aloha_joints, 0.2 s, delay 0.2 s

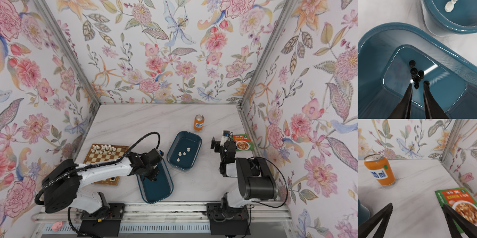R joints -2 89 16 53 4 0, 369 -328 89, 94 -10 -34, -9 -99 3, 95. L joints -54 86 48 -37 -4 -19, 180 74 48, 21 -16 -96, -57 -82 1, 22. Camera -120 -60 882, 63 -1 -77, 0 -100 1
[-0.948, 1.494, 0.831, -0.649, -0.075, -0.335, 0.23, -0.035, 1.545, 0.273, 0.919, 0.067, -0.008, 1.00]

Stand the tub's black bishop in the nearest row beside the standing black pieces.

[-0.948, 1.537, 0.827, -0.647, -0.077, -0.335, 0.22, -0.035, 1.545, 0.273, 0.919, 0.067, -0.008, 1.00]
